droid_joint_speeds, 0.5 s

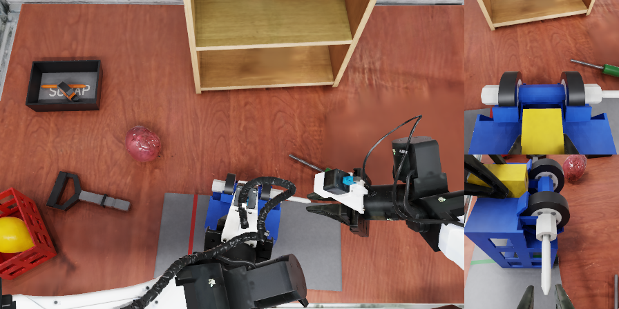R joints 11 72 34 -23 -53 -54, 226 -125 124, 14 84 -53, 99 -17 -1, 19. L joints -77 89 57 -32 -47 -56, 195 1 146, 78 -13 -62, -17 -99 0, 30. Camera 22 22 855, 37 0 -93, 0 -100 0

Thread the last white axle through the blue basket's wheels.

[0.00, -0.02, -0.01, 0.01, 0.00, 0.01, 0.99, 0.00, 0.00, 0.00, 0.00, 0.00, 0.00, 1.00]
